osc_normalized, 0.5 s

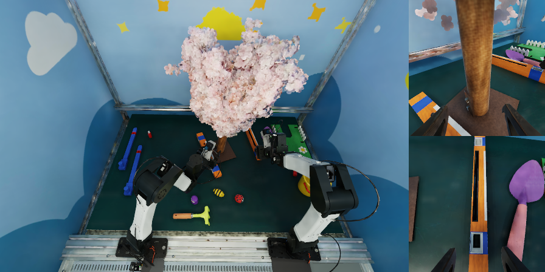R 450 -245 71, 70 14 -70, 18 -98 -1, 53. L 421 8 107, 83 -55 -9, -55 -83 -5, 59. Camera -126 62 870, 64 0 -77, 1 -100 1

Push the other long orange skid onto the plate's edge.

[-0.002, -0.003, -0.003, -0.002, -0.002, 0.008, -0.14, 0.000, 0.000, -0.002, 0.010, 0.003, -0.003, -0.32]
